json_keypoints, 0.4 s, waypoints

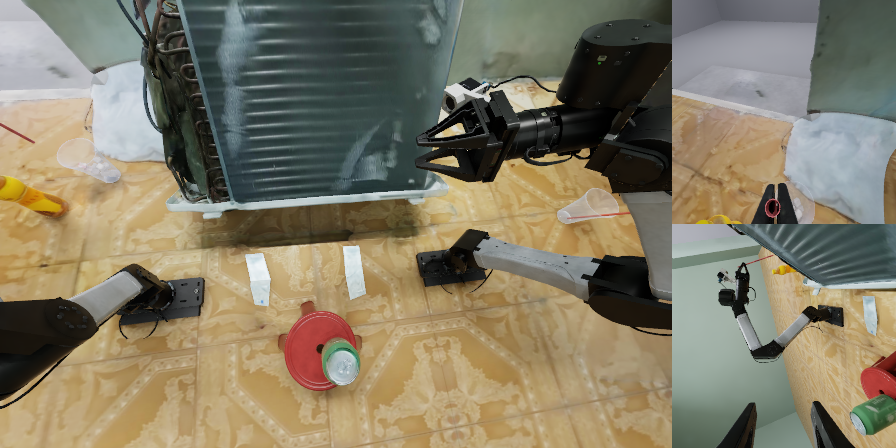R 104 -161 417, 8 95 -30, -21 -28 -94, 41. L 316 566 361, 87 35 -35, 35 -93 -8, 4. Camera -82 7 696, 32 -11 -94, -12 -99 7
{"right": {"points": [94.7, -274.7, 452.7, 110.1, -152.1, 445.2, 97.5, -169.2, 387.9]}, "left": {"points": [211.7, 524.2, 403.5, 320.0, 555.0, 360.1, 311.6, 577.7, 362.1]}}

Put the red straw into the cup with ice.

{"right": {"points": [96.6, -273.3, 452.3, 112.1, -150.6, 444.4, 98.8, -168.4, 386.3]}, "left": {"points": [220.9, 548.4, 397.8, 325.1, 581.4, 347.3, 316.9, 599.6, 346.2]}}
